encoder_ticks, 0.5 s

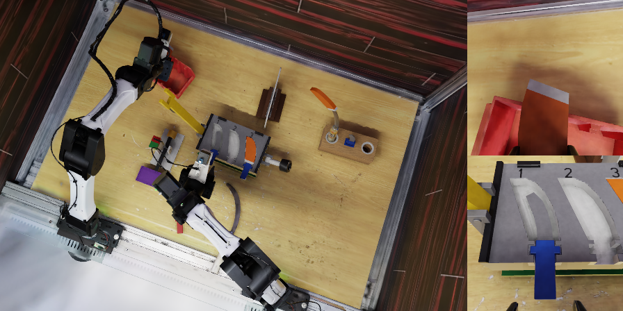R joints 65 109 73 -31 46 58, 283 18 110, 77 -5 -64, -6 -100 0, 37. L joints -6 124 98 -26 -7 1, 565 270 108, 62 7 -78, -3 -99 -11, 31. Camera 69 -144 1469, 20 7 -98, 33 -94 0
2783,3285,2874,1698,2572,2713,37,1978,3461,3167,1757,1968,2060,31

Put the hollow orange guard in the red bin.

2783,3285,2874,1698,2572,2713,38,1978,3464,3169,1769,1956,2054,0
